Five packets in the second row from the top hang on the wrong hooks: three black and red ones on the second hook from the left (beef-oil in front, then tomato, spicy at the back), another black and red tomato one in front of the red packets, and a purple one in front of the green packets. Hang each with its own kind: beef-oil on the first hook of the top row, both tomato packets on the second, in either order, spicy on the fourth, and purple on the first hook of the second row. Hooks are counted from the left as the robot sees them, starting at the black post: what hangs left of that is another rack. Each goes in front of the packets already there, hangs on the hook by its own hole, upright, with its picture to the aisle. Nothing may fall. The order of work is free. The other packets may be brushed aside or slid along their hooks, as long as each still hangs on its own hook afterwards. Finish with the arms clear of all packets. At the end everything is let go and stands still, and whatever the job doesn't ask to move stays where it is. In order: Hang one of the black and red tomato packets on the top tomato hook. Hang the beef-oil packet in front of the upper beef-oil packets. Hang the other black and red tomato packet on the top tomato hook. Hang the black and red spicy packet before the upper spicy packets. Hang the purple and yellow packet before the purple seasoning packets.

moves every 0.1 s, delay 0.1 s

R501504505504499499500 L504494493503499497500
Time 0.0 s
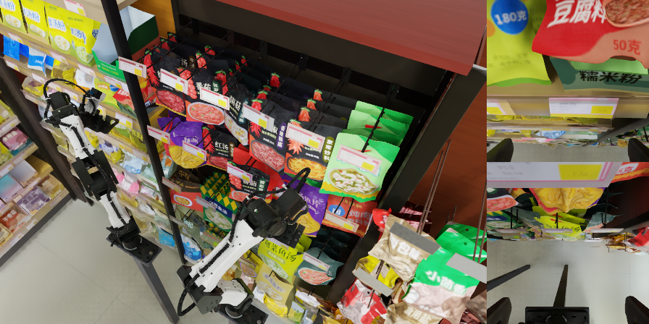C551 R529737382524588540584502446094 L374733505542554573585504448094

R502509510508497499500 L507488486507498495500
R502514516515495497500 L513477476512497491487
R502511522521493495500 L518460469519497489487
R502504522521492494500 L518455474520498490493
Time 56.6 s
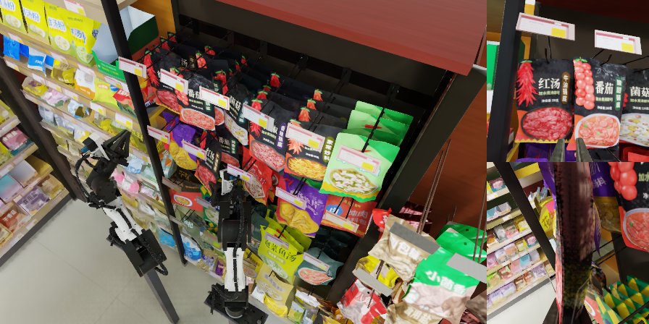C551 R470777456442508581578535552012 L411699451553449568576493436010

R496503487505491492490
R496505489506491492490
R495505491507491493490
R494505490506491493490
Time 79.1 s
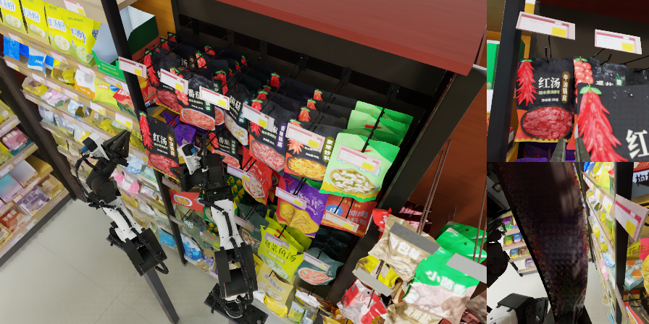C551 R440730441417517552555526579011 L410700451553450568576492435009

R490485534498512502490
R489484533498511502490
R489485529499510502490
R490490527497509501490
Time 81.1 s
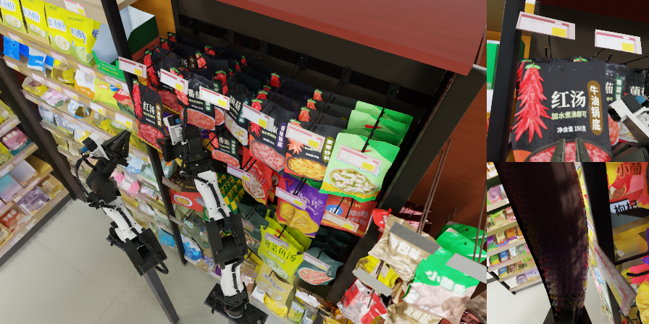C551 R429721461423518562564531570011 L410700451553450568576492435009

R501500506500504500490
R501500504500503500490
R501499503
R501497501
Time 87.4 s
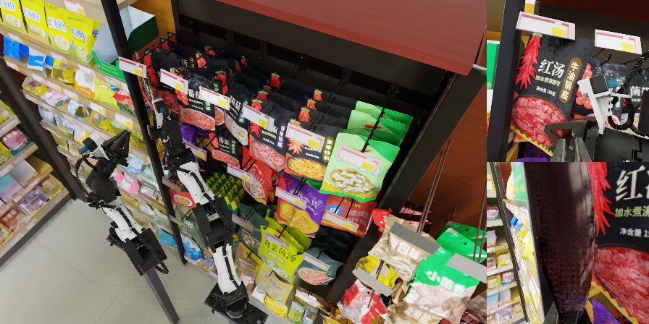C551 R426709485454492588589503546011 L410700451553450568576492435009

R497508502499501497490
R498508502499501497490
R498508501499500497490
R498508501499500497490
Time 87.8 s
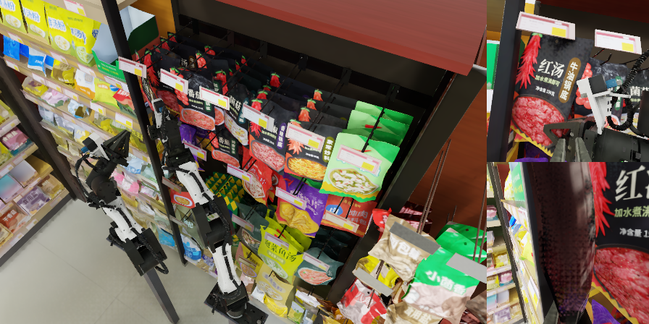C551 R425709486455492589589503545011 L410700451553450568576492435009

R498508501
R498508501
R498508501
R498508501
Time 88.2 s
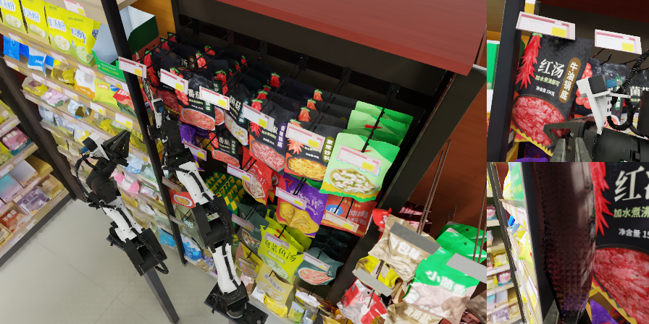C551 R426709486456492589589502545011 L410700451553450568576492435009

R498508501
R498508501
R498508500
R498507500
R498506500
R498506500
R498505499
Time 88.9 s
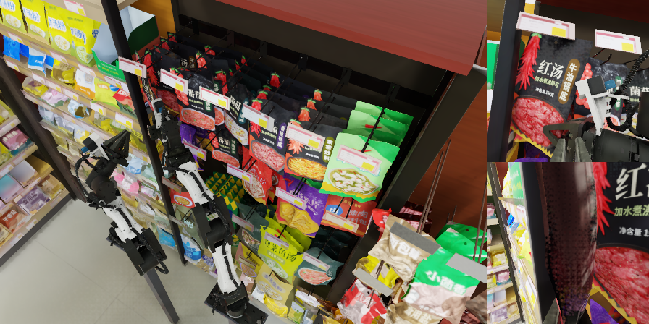C551 R425710486456492589589501545011 L410700451553450568576492435009

R499504499
R502495498500499503490
R503486496502499505490
R503484495503499506490
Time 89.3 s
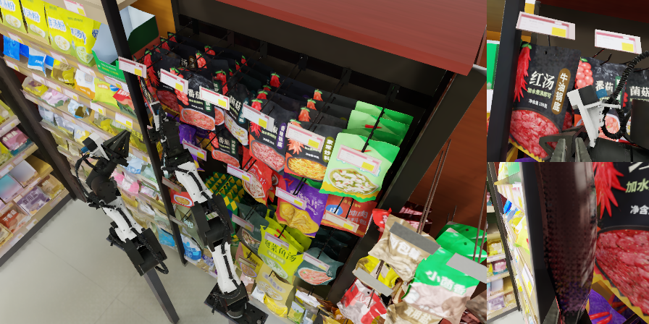C551 R425715487456498590590498544011 L410700451553450568576492435009

R503484496503499506490
R503483495502499505490
R503480495502498504490
R504477496501498502490
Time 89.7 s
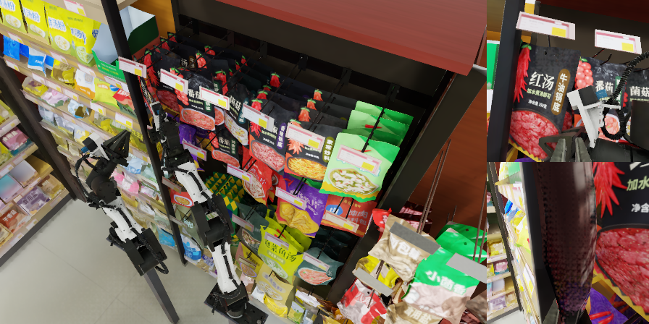C551 R424716487455498589589499545011 L410700451553450568576492435009

R505474496501498500490
R506472496
R507471497501498500490
R507471497
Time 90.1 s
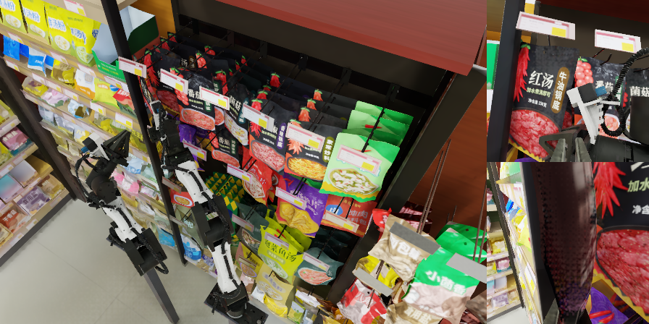C551 R424715487454501589589499546011 L410700451553450568576492435009

R507471498502498501490
R506473498503499501490
R505474498504499501490
R504476498505499502490
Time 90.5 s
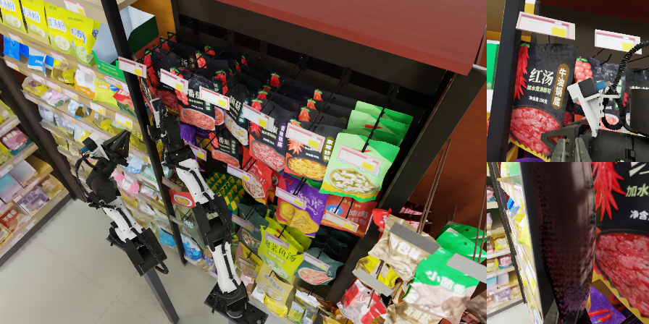C551 R425713487454504588589499547011 L410700451553450568576492435009

R504477498505499502490
R504477498505499502490
R504478498505499502490
R503482498504500501490
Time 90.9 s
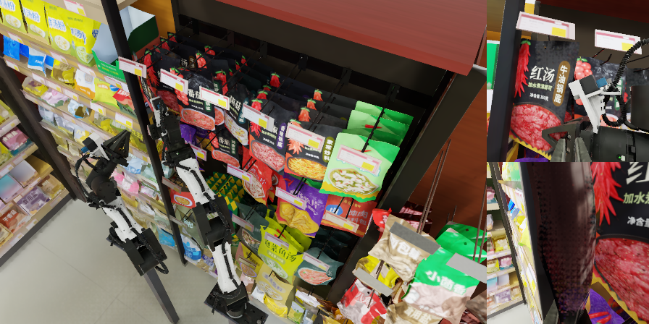C551 R425711486453502588588499547011 L410700451553450568576492435009

R503489499
R503489499
R503489499503501501490
R502489499503501501490
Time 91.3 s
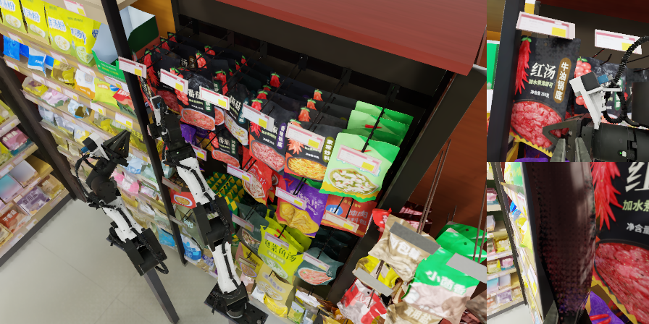C551 R425711486452502588588499548011 L410700451553450568576492435009

R502489499503501501490
R502489499503501501490
R502490499503501501490
R502490499503501502490
R502490499503501502490
R502490499503501502490
R502490499503501502490
R502491499503501502490
R501490499503500502490
R501491499503500502490
R501491499503500502490
R501491499503500501490
R501491499
R501491499
R501491499
R500492499
R501492499
R501492499
R501492499
R500492499
R500492499
R501492499
R501493499
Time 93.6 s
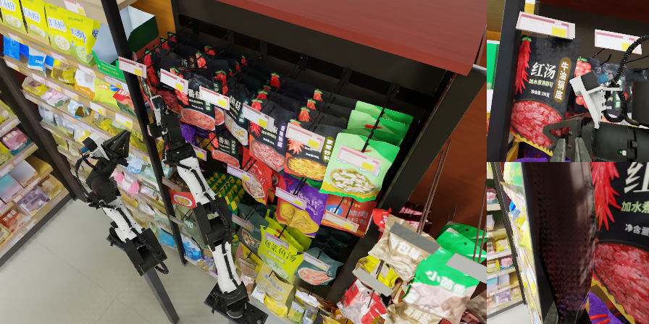C551 R426710486452502588588498548011 L410700451553450568576492435009

R501494499
R501494499
R502495499
R501495499
R501495499
R500495498
R501495499
R501495499
R501495499
R500495498
R500495498
R500495499
R501495499
R501495499
R500495499
R500495498
R501496499
R502497500
R503498501
R503499501501500501490
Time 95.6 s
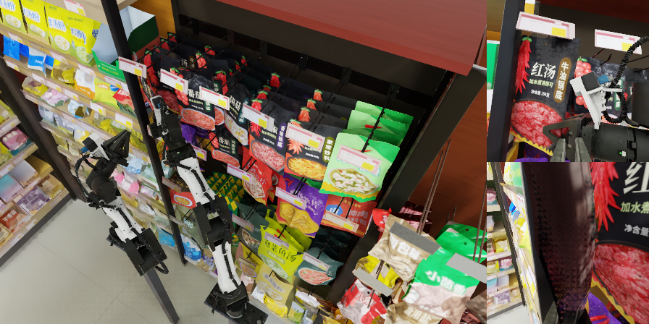C551 R426710487452501588588498548011 L410700451553450568576492435009

R503500499498499502490
R504502497494498502490
R504504494492497502490
R505505492490497501490
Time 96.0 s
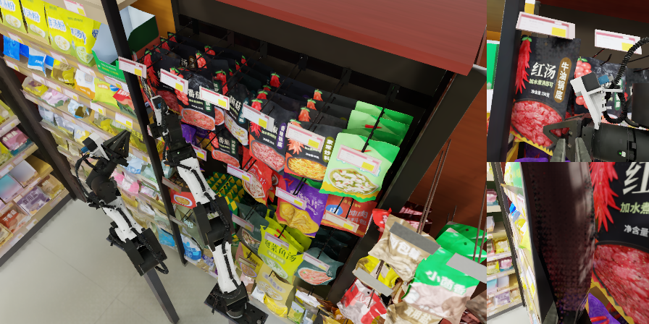C551 R426710486452501587587498549011 L410700451553450568576492435009

R506507491488497501490
R506508490487497501490
R508509493487496501490
R509510495486495501490
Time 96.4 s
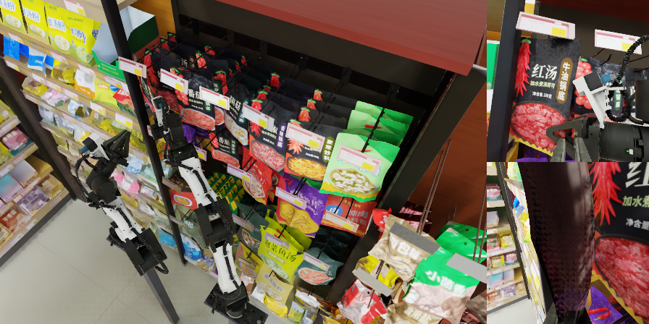C551 R427711484449507586586500551011 L410700451553450568576492435009

R509510497487495501490
R509509499487495501490
R509512501486495500490
R507520503486497499490
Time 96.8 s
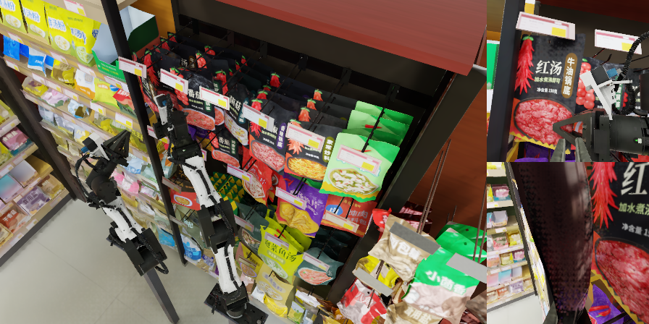C551 R429708482444508583583502556011 L410700451553450568576492435009

R505521504487498499490
R504523505488500500490
R503523505488500500490
R503523506488500500490
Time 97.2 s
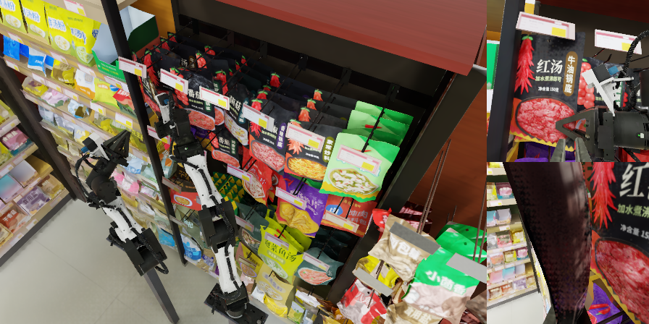C551 R429707482443509582582502557011 L410700451553450568576492435009

R503523505488500500490
R502523505488501500490
R502524506489501500490
R501524507489501500490
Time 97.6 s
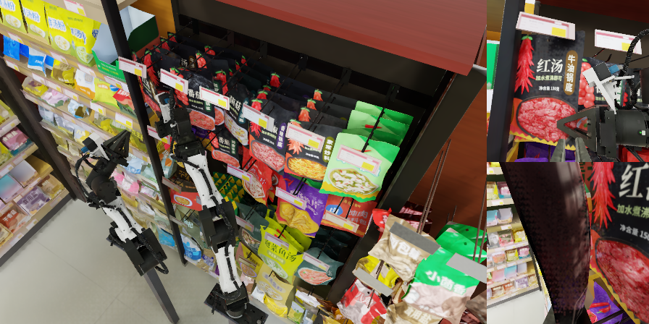C551 R430707481442510581582504558011 L410700451553450568576492435009

R501524507490501499490
R501524508491502499490
R501525509493502499490
R500525509494502498490
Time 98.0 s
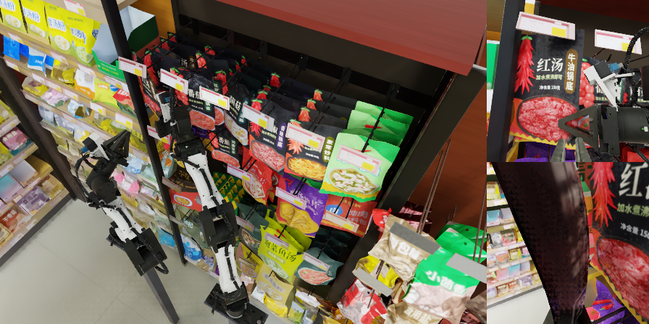C551 R430706481442512580581507558011 L410700451553450568576492435009

R500500500500500500490
hold
hold
hold
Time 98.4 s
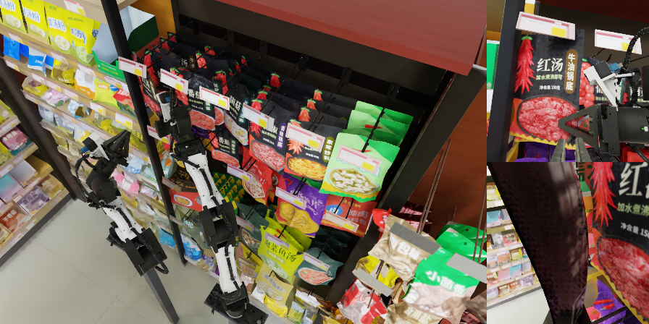C551 R430706481442512580581508558011 L410700451553450568576492435009

R499501500
R498502499
R497503498500501500490
R496504497
R495507497500502500490
R495509497
R495510497
R495511497
R496510496
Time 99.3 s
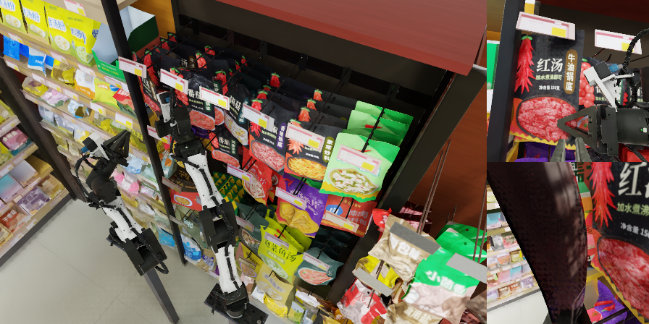C551 R429707481442510581581508558011 L410700451553450568576492435009

R496511495
R496510495499502498490
R496510495499502498490
R496510495499502498490
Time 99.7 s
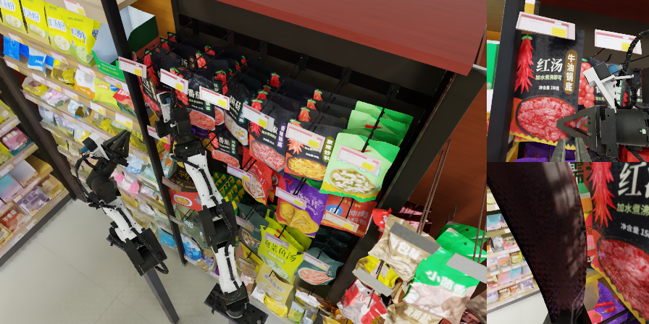C551 R429707481442509581581508558011 L410700451553450568576492435009

R496510495499502498490
R498509495498502498490
R500508495498501497490
R500508495498501496490
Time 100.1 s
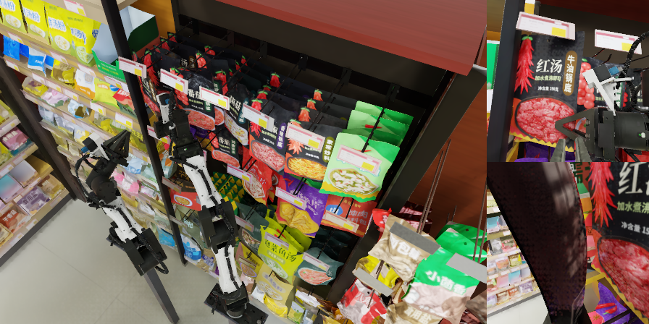C551 R429707481443508582582509556011 L410700451553450568576492435009

R500507496498500496490
R500506497498500496490
R500505498499499497490
R500505499499499497490
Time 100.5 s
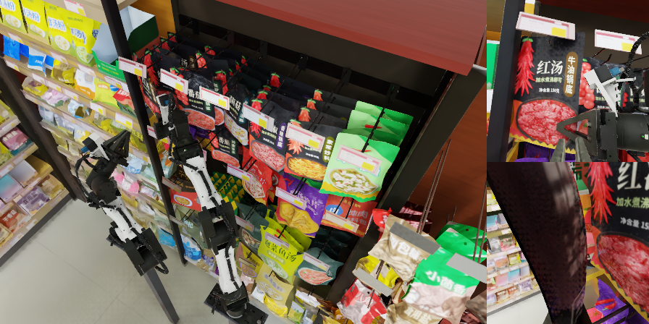C551 R429708480444510582583509555011 L410700451553450568576492435009

R499504500
R498503500
R498502500
R498502500
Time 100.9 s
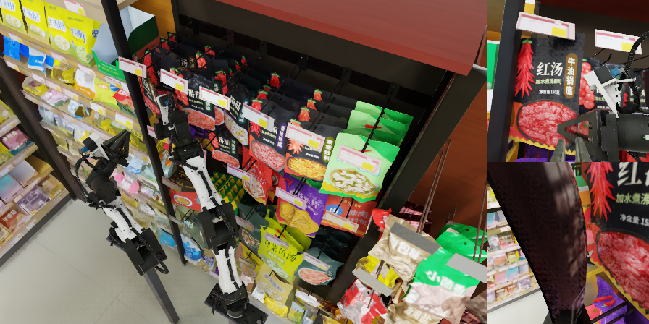C551 R429709480445511583583508555011 L410700451553450568576492435009

R498501500
R498501500
R498501500
R498501500
R498501500
R498501500
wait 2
R498501500499500501490
R497502500
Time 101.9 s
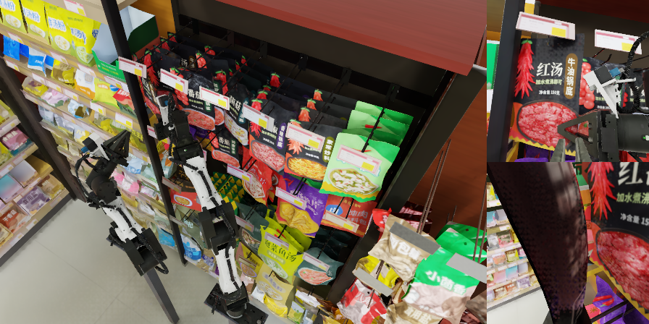C551 R429709480445511582583507555011 L410700451553450568576492435009

R495502499498500502490
R493503498496501503490
R492504497496501503490
R491505497496501504490
R492505497496500504490
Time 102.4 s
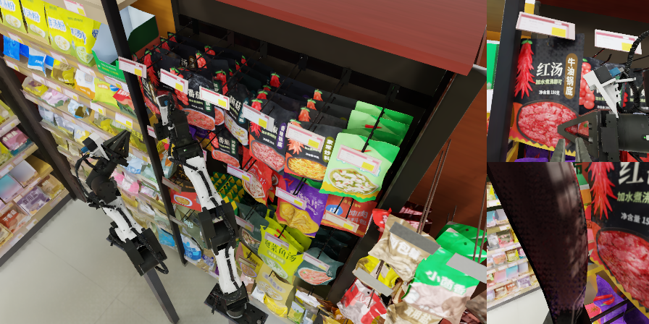C551 R429709480445512583583508554011 L410700451553450568576492435009

R492504498496500503490
R493504498497500503490
R494504498497500503490
R494504499497500503490
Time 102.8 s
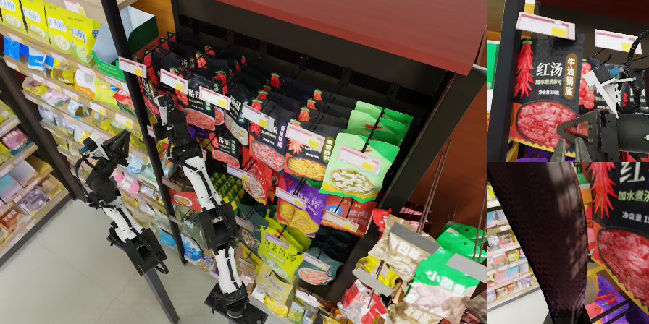C551 R429709480445512583584510554011 L410700451553450568576492435009

R495503499498500502490
R495497500
R495496500502499502490
R495497500
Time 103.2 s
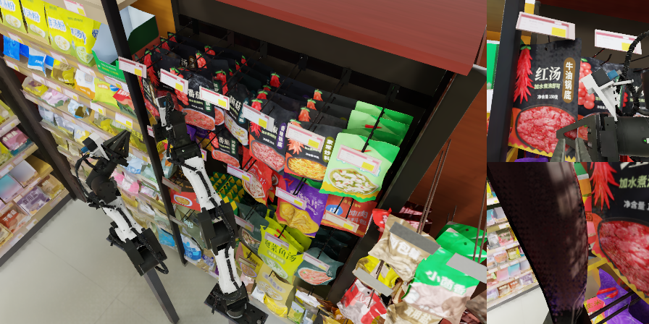C551 R428711479446515583584512553011 L410700451553450568576492435009

R496496500502499502490
R496497500
R496497500
R496497500
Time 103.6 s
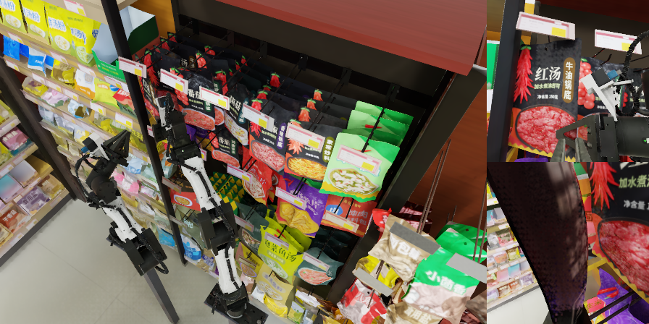C551 R428711479446515583584512552011 L410700451553450568576492435009

R496497500
R497497500
R497497499
R497496499
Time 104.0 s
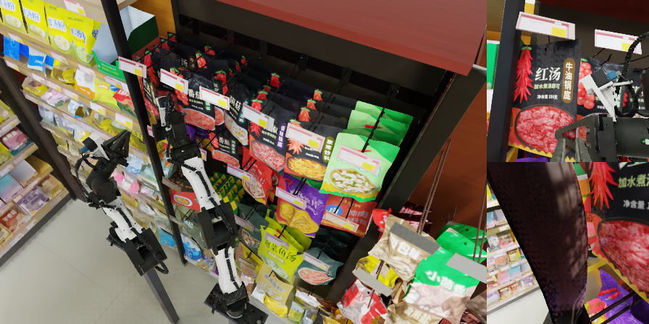C551 R428711480446514583584513552011 L410700451553450568576492435009

R498496498
R498496498
R498498498501499500490
R499499498500499501490
R499501499498500501490
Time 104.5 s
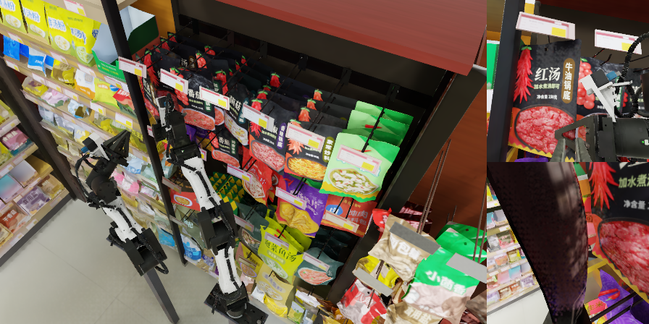C551 R428711480446514583584513552011 L410700451553450568576492435009

R500502499496500502490
R501503500496500502490
R502504502496501502490
R503504503496500501490
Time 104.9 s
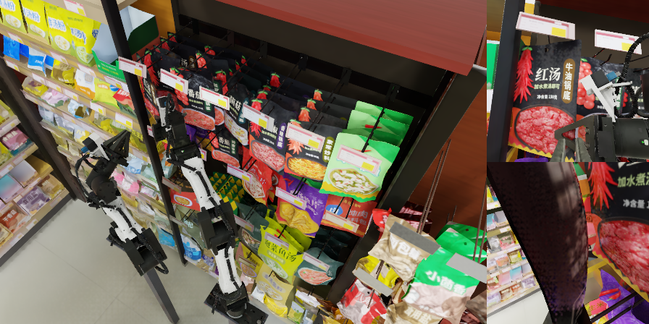C551 R428711480446514583584515552011 L410700451553450568576492435009

R504504504496500501490
R504504504497500500490
R504502503
R505500502
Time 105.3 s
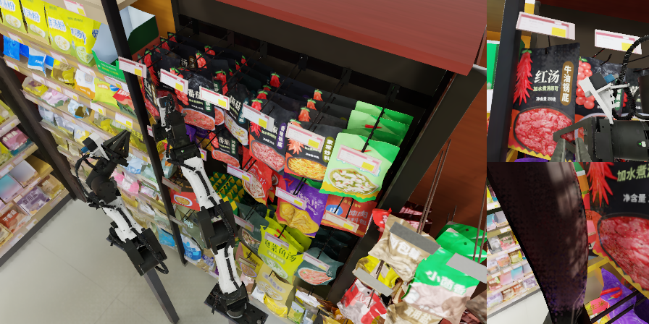C551 R428712481446514583584516551011 L410700451553450568576492435009

R505500502
R505500502
R505500502
R505500501
R504500501
R504500501
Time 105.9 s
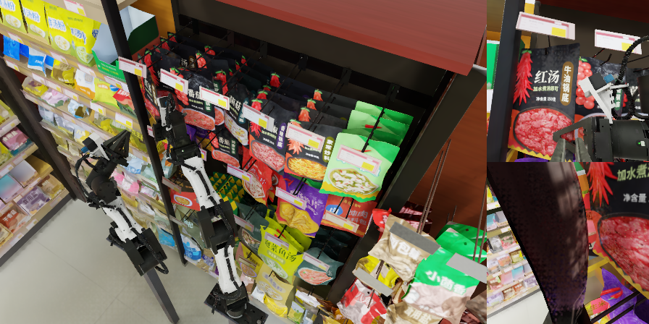C551 R428712481446515583584517552011 L410700451553450568576492435009

R504500500
R503500500
R503500500
R503500500
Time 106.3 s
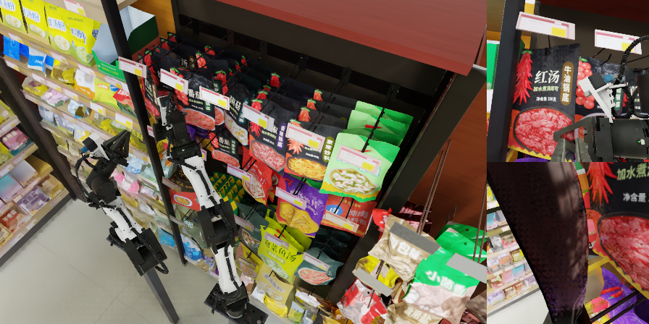C551 R428712481445516582584517552011 L410700451553450568576492435009

R503500501
R503499501
R503499501
R502499501
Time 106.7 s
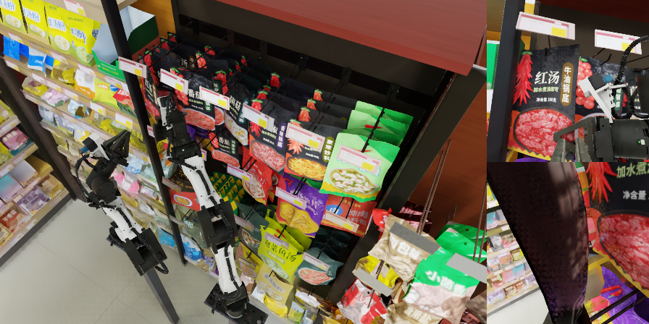C551 R428713481445516582584517552011 L410700451553450568576492435009

R502498501
R502498501
R504498503501500500490
R506499505501498500490
R507499508502495500490
R509500511503493499490
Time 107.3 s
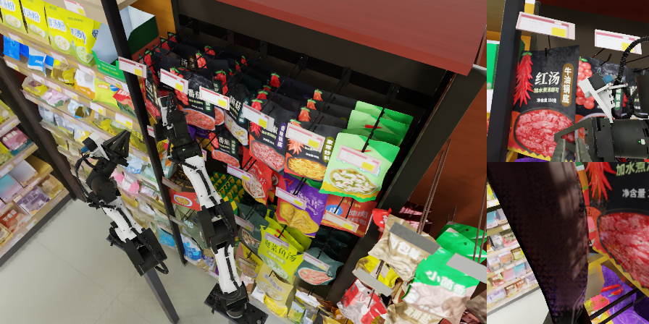C551 R429713481444517581582518554011 L410700451553450568576492435009

R510501514503491499490
R510500515504490499490
R509499514504489500490
R508499513504487500490
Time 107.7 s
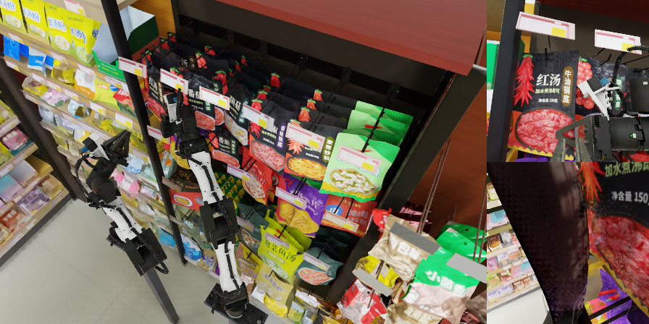C551 R432714486436515575577519561011 L410700451553450568576492435009

R506499510504488500490
R505499509504489500490
R505500506504494499490
R504500505505498499490
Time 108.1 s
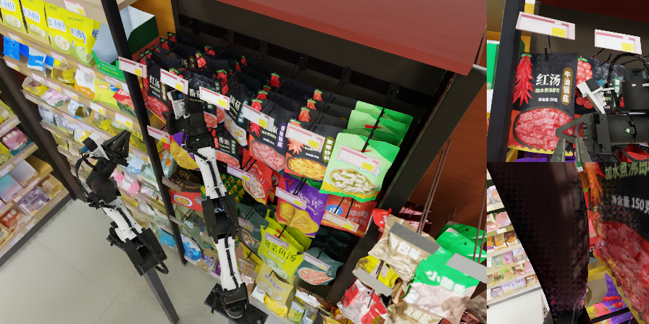C551 R432713486426514566568521571011 L410700451553450568576492435009

R504500506505501498514
R505500506505502498500
R505501506505502498516
R506501507505502498506
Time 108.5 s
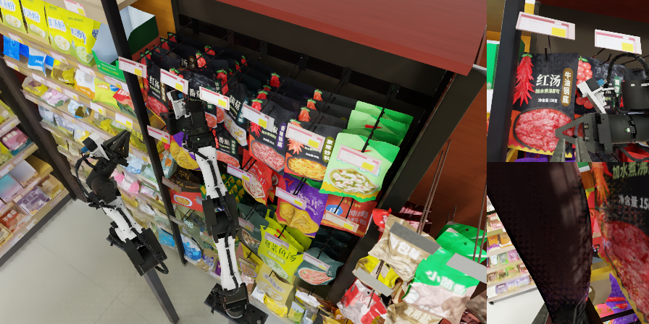C551 R432713486425514565567521572026 L410700451553450568576492435009

R506501508505503499500
R506501508505503499500
R506501508504503499500
R506504507503503499500
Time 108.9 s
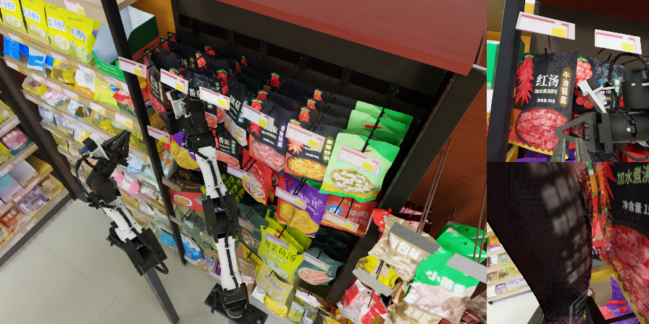C551 R432711486425511565566517573029 L410700451553450568576492435009

R511507503501505498510
R515508499500506498510
R525506489499509497506
R534501482499511496500
